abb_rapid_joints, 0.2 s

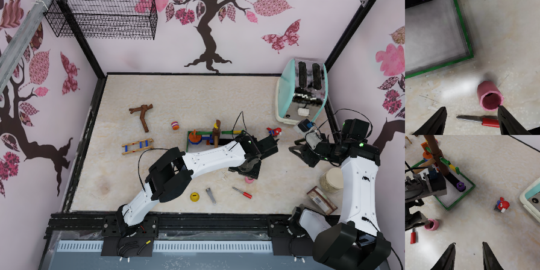R joints -22 61 54 -63 -41 -59, 238 -283 199, 50 50 -71, 70 -72 -1, 33. L joints -65 128 108 -61 -2 -46, 200 -124 64, 12 -13 -98, -33 -94 8, 61. Camera -120 42 918, 49 0 -87, 0 -100 0
T_ROB_R: MoveAbsJ [-22.2,60.8,53.8,-63.0,-40.9,-59.3], vmax, fine, tool0;
T_ROB_R: g_MoveTo 33.0;
T_ROB_L: MoveAbsJ [-65.0,128.1,108.2,-60.7,-2.3,-46.0], vmax, fine, tool0;
T_ROB_L: g_MoveTo 61.2;

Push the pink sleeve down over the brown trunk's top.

T_ROB_R: g_MoveTo 34.1;
T_ROB_L: MoveAbsJ [-66.0,134.0,118.9,-68.4,-1.4,-42.4], vmax, fine, tool0;
T_ROB_L: g_MoveTo 61.0;
